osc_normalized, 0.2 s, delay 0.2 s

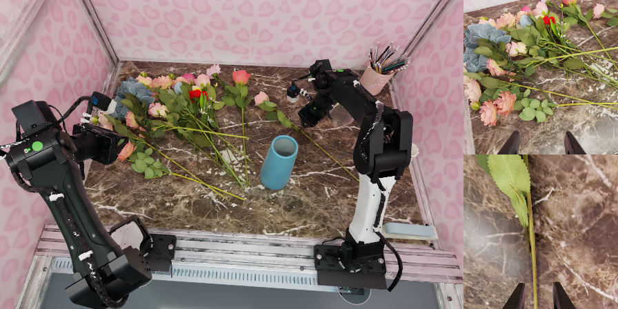R 429 -197 68, 11 8 -99, 72 -70 2, 26. L 209 333 279, 65 -25 -72, -34 -94 2, 41. Camera -122 28 871, 46 3 -89, 6 -100 0

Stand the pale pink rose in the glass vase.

[0.006, 0.004, -0.001, 0.001, -0.002, 0.008, 0.46, 0.002, 0.002, 0.002, 0.000, 0.000, 0.000, 0.12]
